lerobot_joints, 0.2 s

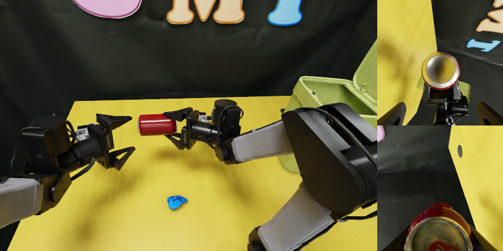R joints 10 89 34 41 -46 92, 361 -39 172, 54 83 -17, -28 -1 -96, 65. L joints -9 69 22 33 42 -94, 311 73 187, 62 -77 -18, 28 0 96, 91. Camera -76 2 568, 72 -18 -67, -16 -98 8
{"right_j1.pos": 9.7, "right_j2.pos": 89.1, "right_j3.pos": 33.7, "right_j4.pos": 41.2, "right_j5.pos": -46.2, "right_j6.pos": 91.9, "right_grip.pos": 71, "left_j1.pos": -8.9, "left_j2.pos": 68.6, "left_j3.pos": 22.4, "left_j4.pos": 33.5, "left_j5.pos": 41.7, "left_j6.pos": -94.3, "left_grip.pos": 99}

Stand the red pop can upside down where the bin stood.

{"right_j1.pos": 9.9, "right_j2.pos": 89.1, "right_j3.pos": 33.9, "right_j4.pos": 41.9, "right_j5.pos": -47.1, "right_j6.pos": 92.3, "right_grip.pos": 67, "left_j1.pos": -8.9, "left_j2.pos": 68.6, "left_j3.pos": 22.4, "left_j4.pos": 33.5, "left_j5.pos": 41.7, "left_j6.pos": -94.3, "left_grip.pos": 100}
